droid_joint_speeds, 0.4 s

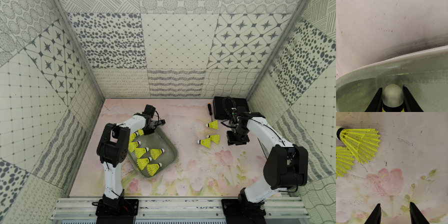R joints 0 93 72 -67 0 0, 292 -306 112, 2 -2 -100, 0 -100 2, 40. L joints -18 116 80 -32 -8 56, 443 190 32, 38 3 -93, -88 -30 -37, 27. Camera -106 62 878, 63 0 -77, 0 -100 0

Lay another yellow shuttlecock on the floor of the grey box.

[0.00, 0.00, 0.00, 0.00, 0.00, 0.00, 0.56, 0.00, 0.03, -0.03, 0.06, 0.00, -0.01, 0.75]
